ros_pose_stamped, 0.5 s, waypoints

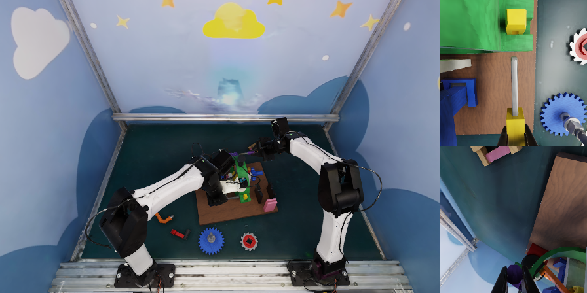R 464 -108 120, 35 57 -75, -85 -14 -50, 14. L 233 41 125, 5 -26 -96, -98 -18 -1, 14. Camera -132 60 879, 64 -2 -77, -1 -100 2
right_pose: {position: {x: 0.4642, y: -0.1077, z: 0.1204}, orientation: {x: -0.756, y: 0.551, z: 0.028, w: 0.353}}
right_gripper: {position: 0.0142}
left_pose: {position: {x: 0.2335, y: 0.0413, z: 0.1248}, orientation: {x: 0.762, y: -0.634, z: 0.104, w: 0.082}}
left_gripper: {position: 0.0137}

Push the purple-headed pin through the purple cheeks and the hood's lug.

right_pose: {position: {x: 0.4618, y: -0.0988, z: 0.1182}, orientation: {x: -0.756, y: 0.550, z: 0.031, w: 0.353}}
right_gripper: {position: 0.0000}
left_pose: {position: {x: 0.2333, y: 0.0410, z: 0.1249}, orientation: {x: 0.762, y: -0.634, z: 0.105, w: 0.083}}
left_gripper: {position: 0.0001}
